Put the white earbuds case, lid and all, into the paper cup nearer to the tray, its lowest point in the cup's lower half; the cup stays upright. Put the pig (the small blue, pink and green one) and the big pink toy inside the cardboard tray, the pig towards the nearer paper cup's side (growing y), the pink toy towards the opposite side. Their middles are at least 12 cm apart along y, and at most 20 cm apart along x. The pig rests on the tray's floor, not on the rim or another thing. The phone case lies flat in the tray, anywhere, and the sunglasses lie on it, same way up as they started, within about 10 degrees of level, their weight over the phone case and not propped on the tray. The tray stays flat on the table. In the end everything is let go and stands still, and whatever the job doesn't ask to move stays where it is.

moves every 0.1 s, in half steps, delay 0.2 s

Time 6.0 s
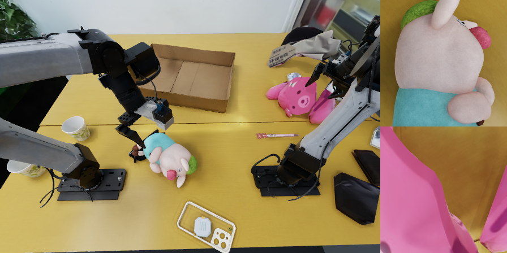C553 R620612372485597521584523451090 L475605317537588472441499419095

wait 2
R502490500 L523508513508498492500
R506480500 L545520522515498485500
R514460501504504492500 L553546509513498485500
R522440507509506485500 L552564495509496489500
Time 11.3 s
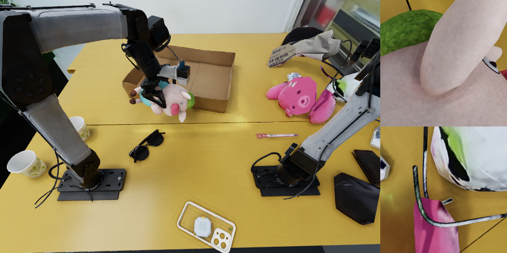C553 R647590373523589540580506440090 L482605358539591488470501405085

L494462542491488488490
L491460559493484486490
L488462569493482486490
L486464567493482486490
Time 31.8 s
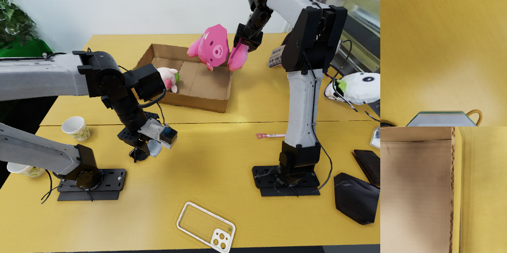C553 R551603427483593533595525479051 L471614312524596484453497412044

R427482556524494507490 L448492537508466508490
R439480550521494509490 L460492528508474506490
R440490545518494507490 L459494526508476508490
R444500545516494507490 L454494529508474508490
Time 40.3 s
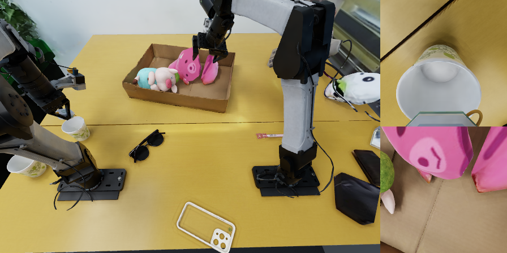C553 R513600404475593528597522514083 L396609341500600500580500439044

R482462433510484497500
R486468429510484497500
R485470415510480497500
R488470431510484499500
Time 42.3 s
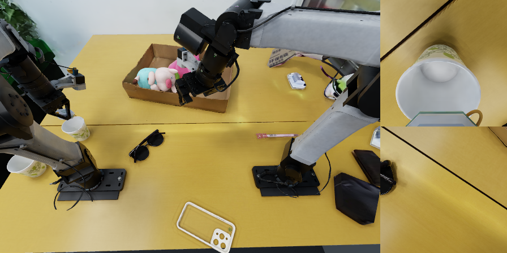C553 R502595345472594522582512556087 L396609341500600500580500439044

R511498441508492506505
R515504437508492504505
R516508421508488502500
R513502441508492504500
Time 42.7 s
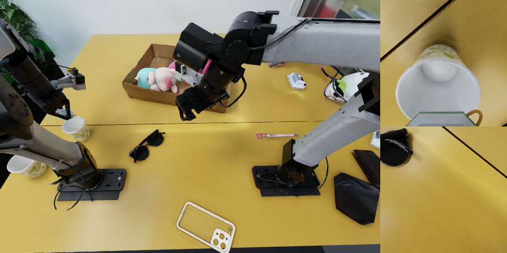C553 R503596333471593521576509564090 L396609341500600500580500439044

R517504445508494504500
R521508441508494504500
R522512427508490504500
R522512423508488506500
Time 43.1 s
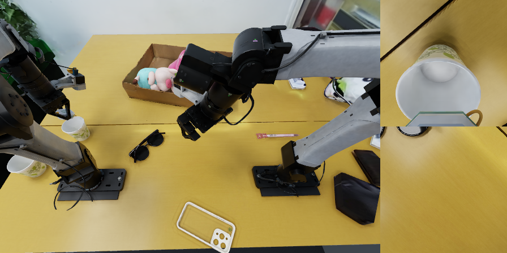C553 R504599319471594520570507571092 L396609341500600500580500439044

R524514427508490506500
R522512435508492506500
R522514435508494506500
R522516437508494508500
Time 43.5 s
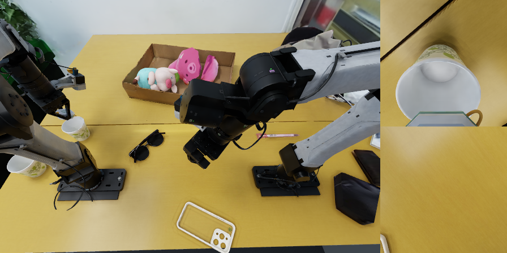C553 R507602304470594518561504579092 L396609341500600500580500439044

R523516441508494508500
R523516443508494508500
R523514441506494508500
R521518443506494508500
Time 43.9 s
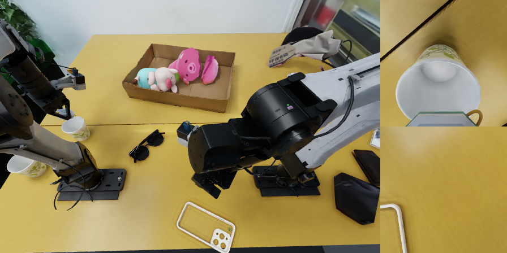C553 R510605291469593518553501585092 L396609341500600500580500439044

R523522443506496506500
R523528441506498506500
R525530439506498506500
R523528445506500506500
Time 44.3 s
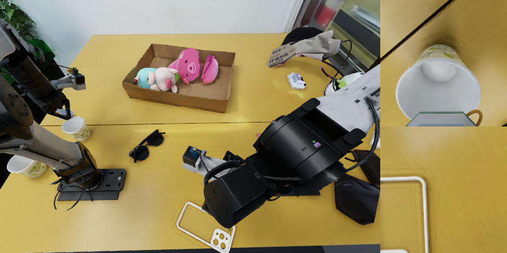C553 R514608279466593516545501589092 L396609341500600500580500439044

R520524455506504508500
R516520465504506508500
R513514473504506508500
R509510481502506508500
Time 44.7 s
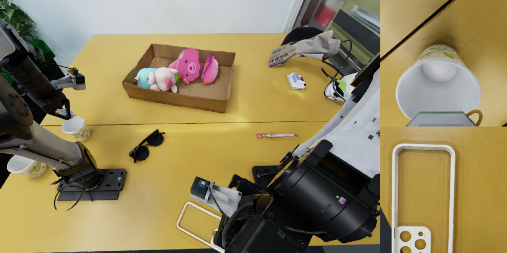C553 R518612267466593516540499591092 L396609341500600500580500439044

R505508488502506508500
R504504492502506508500
R502502494504506508500
R502502494504504508500
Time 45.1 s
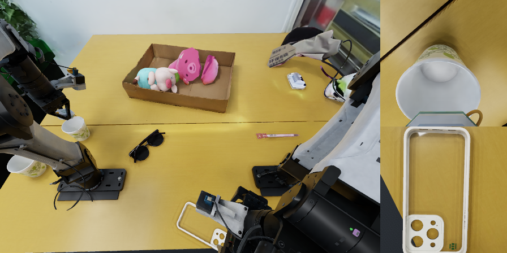C553 R520615263466592517541498591092 L396609341500600500580500439044

R502500492502504508500
R499496490502504508500
R498494494502504508500
R496494500502502508500
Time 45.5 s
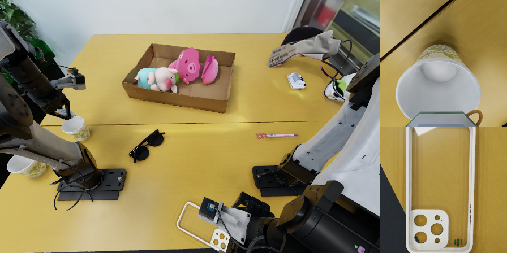C553 R521616261466592518541497591092 L396609341500600500580500439044

R496492506502502508500
R496492506502502508500
R496492508502502508500
R496492508502502508500
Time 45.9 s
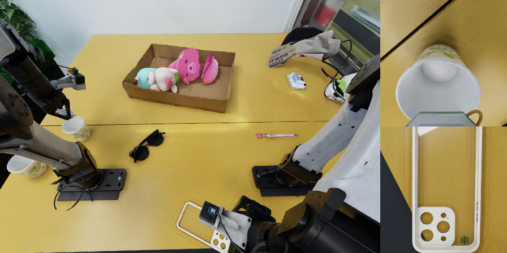C553 R521617259466592518542498591092 L396609341500600500580500439044

R498492508502502506500
R500494506
R500494506
R500496504
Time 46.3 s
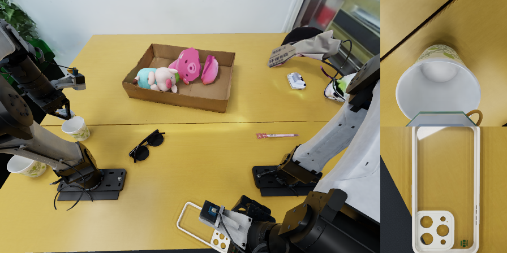C553 R520616259464591519543498590092 L396609341500600500580500439044

R502498504
hold
R502504502
R502504502
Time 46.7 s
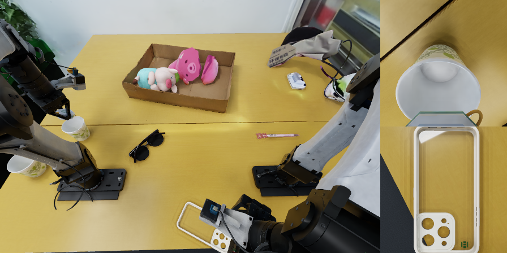C553 R520615259462591519543499590092 L396609341500600500580500439044

R502504502
hold
hold
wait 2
R483510489492500504500
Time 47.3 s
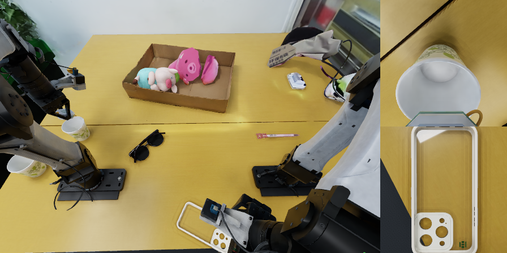C553 R520616260463591519543499590092 L396609341500600500580500439044

R467520478486500509500
R459546486488498509500
R456564498492498504500
R464566504
R466570506500494498500
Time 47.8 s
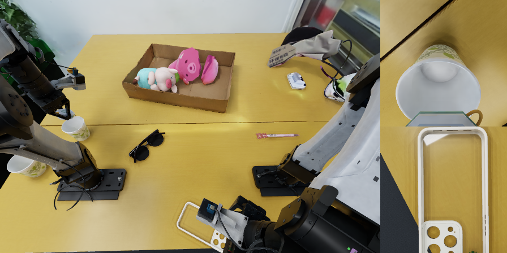C553 R518620260460590517544503590092 L396609341500600500580500439044

R468572506502494496500
R472568506502494496500
R478558501500494496500
R482542495496492498500
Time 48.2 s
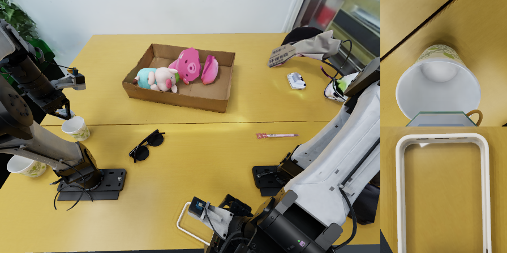C553 R514631264462590520545500589092 L396609341500600500580500439044

R482534493496494498500
R488532495498494496500 L493516512504500502490
R492530496500494494500 L485530523508500506490
R498522496498496494500 L487554519506500504490
